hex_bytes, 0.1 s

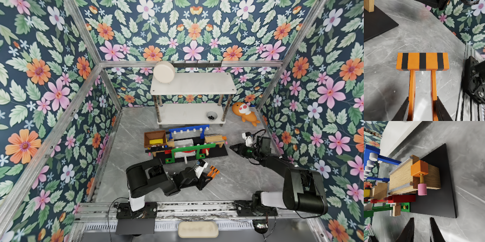R 312 810 442, -63 55 55, 68 74 5, 20. L 153 845 277, 88 40 28, 46 -50 -74, 30. Camera 908, 0 78 63, 100 0 0

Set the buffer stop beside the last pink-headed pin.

75E7DC7E4814738879CB9800800800800800800D79
